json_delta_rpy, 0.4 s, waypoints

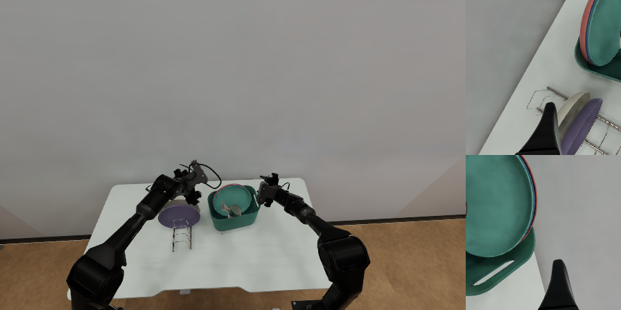R 468 -169 290, 79 37 -49, 59 -23 78, 60. L 409 118 372, 58 -22 -78, -75 -52 -41, 69. Camera -90 2 1056, 70 -5 -72, -5 -100 2

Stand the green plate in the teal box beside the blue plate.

{"done": true}
